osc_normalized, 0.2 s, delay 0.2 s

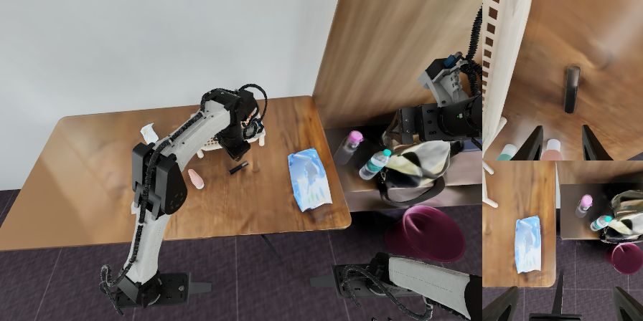R 272 -352 321, 48 1 -88, 0 -100 -1, 94. L 392 55 91, 4 3 -100, -82 -57 -5, 39. Camera 0 1 700, 51 5 -86, -4 -100 -8

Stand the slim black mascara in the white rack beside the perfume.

[0.000, 0.000, 0.000, 0.000, 0.000, 0.000, -1.00, 0.005, 0.000, 0.004, -0.008, -0.007, 0.004, 0.16]
